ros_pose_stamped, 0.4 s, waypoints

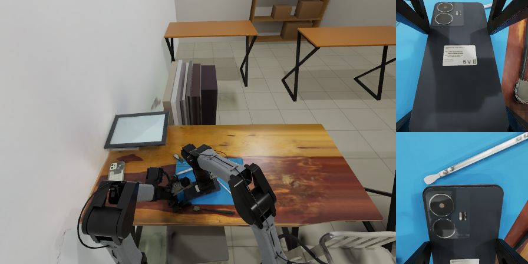R 340 -1 47, 7 -12 -99, -95 -32 -3, 73. L 309 89 13, 24 -73 -64, -95 -31 0, 91. Camera -67 5 823, 69 3 -72, 2 -100 -3
right_pose: {position: {x: 0.3403, y: -0.0013, z: 0.0475}, orientation: {x: 0.810, y: -0.582, z: 0.062, w: 0.028}}
right_gripper: {position: 0.0727}
left_pose: {position: {x: 0.3086, y: 0.0888, z: 0.0126}, orientation: {x: 0.734, y: -0.531, z: 0.344, w: 0.246}}
left_gripper: {position: 0.0908}

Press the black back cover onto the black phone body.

right_pose: {position: {x: 0.3362, y: 0.0015, z: 0.0216}, orientation: {x: 0.808, y: -0.584, z: 0.059, w: 0.048}}
right_gripper: {position: 0.0317}
left_pose: {position: {x: 0.3083, y: 0.0886, z: 0.0128}, orientation: {x: 0.734, y: -0.531, z: 0.344, w: 0.247}}
left_gripper: {position: 0.0922}
